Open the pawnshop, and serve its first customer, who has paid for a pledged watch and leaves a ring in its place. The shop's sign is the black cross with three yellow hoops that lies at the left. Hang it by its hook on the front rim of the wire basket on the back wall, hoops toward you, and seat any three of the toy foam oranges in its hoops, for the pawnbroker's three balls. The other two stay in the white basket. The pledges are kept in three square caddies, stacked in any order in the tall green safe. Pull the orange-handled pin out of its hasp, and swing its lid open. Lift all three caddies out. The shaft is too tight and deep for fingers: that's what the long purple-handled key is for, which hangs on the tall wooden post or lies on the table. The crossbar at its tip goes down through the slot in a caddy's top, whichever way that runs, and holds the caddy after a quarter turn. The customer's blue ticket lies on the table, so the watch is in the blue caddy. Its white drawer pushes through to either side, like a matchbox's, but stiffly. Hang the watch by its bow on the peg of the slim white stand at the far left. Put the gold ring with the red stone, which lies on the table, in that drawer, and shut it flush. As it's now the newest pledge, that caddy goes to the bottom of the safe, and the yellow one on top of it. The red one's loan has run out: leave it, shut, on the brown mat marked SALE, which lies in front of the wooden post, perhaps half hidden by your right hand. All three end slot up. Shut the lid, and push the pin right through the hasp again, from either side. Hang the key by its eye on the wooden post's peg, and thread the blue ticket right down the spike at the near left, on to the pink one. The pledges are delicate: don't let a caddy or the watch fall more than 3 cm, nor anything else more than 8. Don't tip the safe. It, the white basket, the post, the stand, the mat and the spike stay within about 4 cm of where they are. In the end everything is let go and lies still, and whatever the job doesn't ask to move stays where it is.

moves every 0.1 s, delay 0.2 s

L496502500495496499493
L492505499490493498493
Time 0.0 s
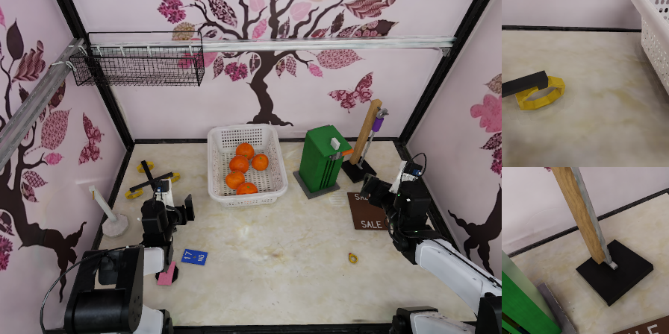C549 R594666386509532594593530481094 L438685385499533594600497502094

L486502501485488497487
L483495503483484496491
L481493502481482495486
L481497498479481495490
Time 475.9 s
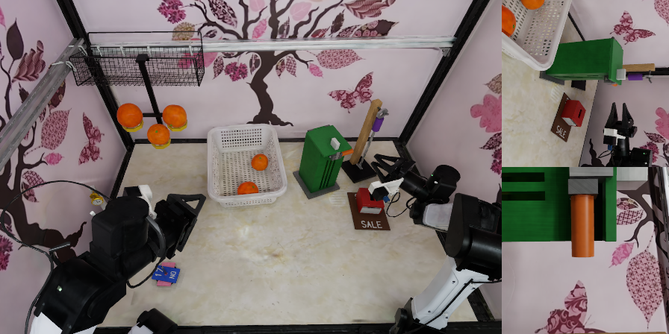C549 R594663404434499575500400498033 L471623335547542578538411525061

R501502501
R501502501
hold
hold
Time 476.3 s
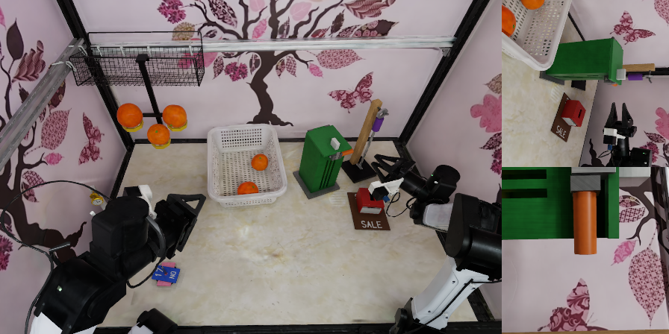C549 R594663404434499575500400499033 L471623335547542578538411525061

hold
hold
hold
hold
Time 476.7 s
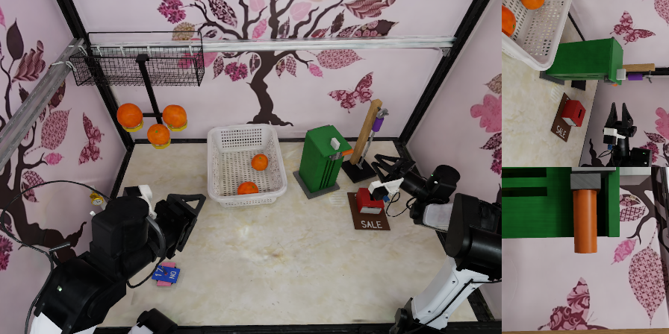C549 R594663404434499576500400499033 L471623335547542578538411525061

hold
hold
hold
hold
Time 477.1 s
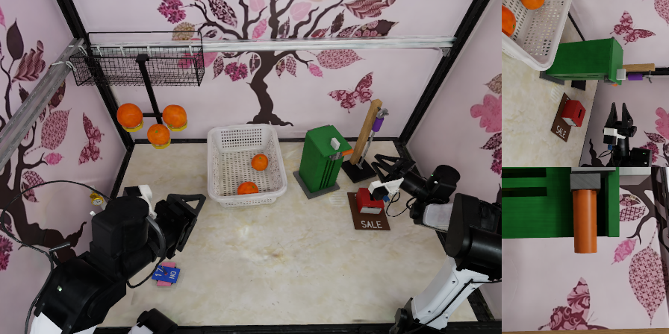C549 R594663404434499576500400499033 L471623335547542578538411525061

hold
hold
hold
hold
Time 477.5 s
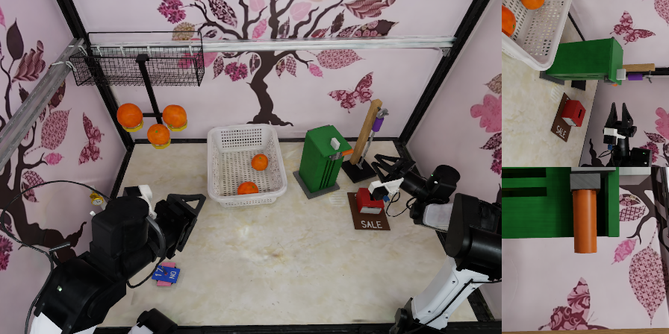C549 R594663404434499576501400499033 L471623335547542578538411525061

done
